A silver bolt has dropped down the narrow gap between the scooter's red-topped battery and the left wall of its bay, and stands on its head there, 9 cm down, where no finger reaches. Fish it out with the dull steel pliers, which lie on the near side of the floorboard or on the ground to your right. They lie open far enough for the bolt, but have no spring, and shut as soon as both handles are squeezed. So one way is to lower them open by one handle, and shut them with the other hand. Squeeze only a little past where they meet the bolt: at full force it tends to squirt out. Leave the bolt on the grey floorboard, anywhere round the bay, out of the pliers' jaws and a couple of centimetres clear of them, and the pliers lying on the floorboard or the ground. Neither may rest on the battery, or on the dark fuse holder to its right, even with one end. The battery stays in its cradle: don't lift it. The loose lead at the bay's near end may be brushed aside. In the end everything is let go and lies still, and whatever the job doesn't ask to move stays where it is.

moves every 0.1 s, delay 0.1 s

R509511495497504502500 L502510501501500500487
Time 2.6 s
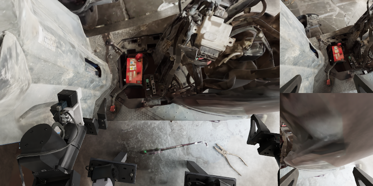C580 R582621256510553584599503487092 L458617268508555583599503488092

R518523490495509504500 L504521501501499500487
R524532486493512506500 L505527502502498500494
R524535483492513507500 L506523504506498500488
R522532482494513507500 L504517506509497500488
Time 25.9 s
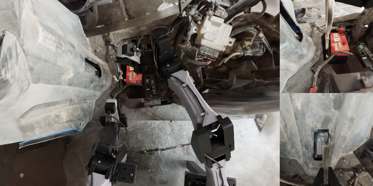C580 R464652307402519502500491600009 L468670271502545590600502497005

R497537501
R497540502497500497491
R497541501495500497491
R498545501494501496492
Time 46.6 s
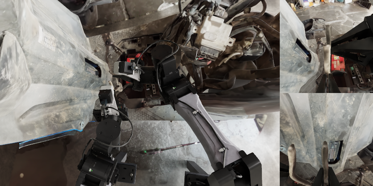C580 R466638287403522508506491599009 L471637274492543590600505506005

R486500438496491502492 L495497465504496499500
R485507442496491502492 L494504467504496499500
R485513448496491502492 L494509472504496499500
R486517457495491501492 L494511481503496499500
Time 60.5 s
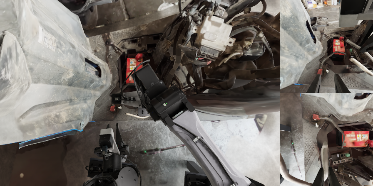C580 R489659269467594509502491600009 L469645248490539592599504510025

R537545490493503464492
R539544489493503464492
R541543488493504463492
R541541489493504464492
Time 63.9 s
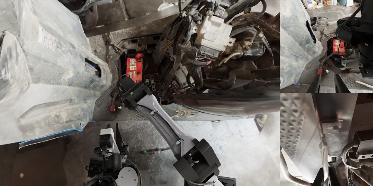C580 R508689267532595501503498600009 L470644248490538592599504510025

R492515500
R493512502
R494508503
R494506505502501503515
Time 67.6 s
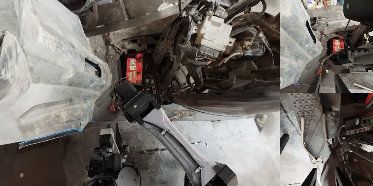C580 R506671263524597511503488599031 L470644248490538592599504510025

hold
hold
hold
hold
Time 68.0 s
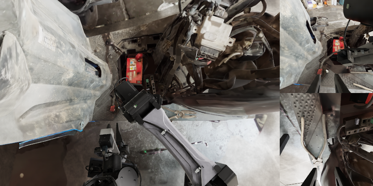C580 R506671263524597511503488599031 L470644248490538592599504510025

done
